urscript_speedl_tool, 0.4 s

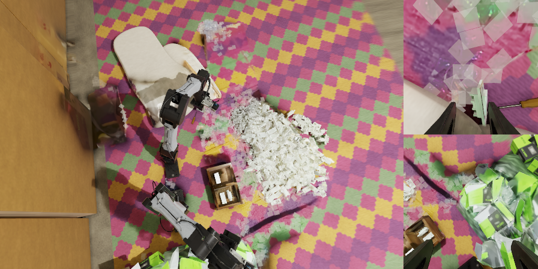R 105 979 -129, 43 88 -21, -46 1 -89, 92. L 5 1256 595, 18 98 -11, -53 0 -85, 40. Camera 1292, 0 95 32, 100 0 0

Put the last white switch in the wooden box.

speedl(in_tool([0.000, 0.000, 0.000, 0.00, 0.00, 0.00]), a=5) # right
rq_move(0) # right
speedl(in_tool([-0.001, 0.000, 0.001, 0.00, 0.00, 0.00]), a=5) # left
rq_move(145) # left
